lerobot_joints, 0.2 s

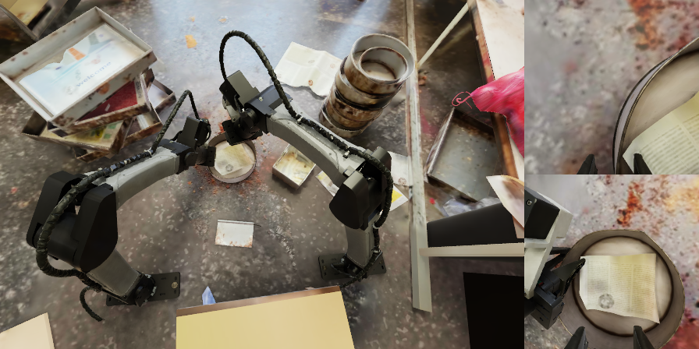R joints 37 123 114 -57 -8 19, 397 18 143, 24 36 -90, 37 -89 -26, 35. L joints -27 112 69 -21 -7 -12, 407 126 26, 45 -9 -89, -23 -97 -2, 29. Camera 52 -14 714, 36 -7 -93, -10 -99 3
{"right_j1.pos": 37.0, "right_j2.pos": 122.7, "right_j3.pos": 114.2, "right_j4.pos": -56.8, "right_j5.pos": -7.9, "right_j6.pos": 19.1, "right_grip.pos": 38, "left_j1.pos": -26.8, "left_j2.pos": 111.9, "left_j3.pos": 69.4, "left_j4.pos": -21.2, "left_j5.pos": -7.1, "left_j6.pos": -11.7, "left_grip.pos": 32}

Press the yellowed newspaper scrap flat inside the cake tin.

{"right_j1.pos": 36.8, "right_j2.pos": 116.8, "right_j3.pos": 106.7, "right_j4.pos": -54.3, "right_j5.pos": -7.7, "right_j6.pos": 18.9, "right_grip.pos": 38, "left_j1.pos": -26.6, "left_j2.pos": 108.4, "left_j3.pos": 71.9, "left_j4.pos": -24.9, "left_j5.pos": -6.6, "left_j6.pos": -11.3, "left_grip.pos": 32}
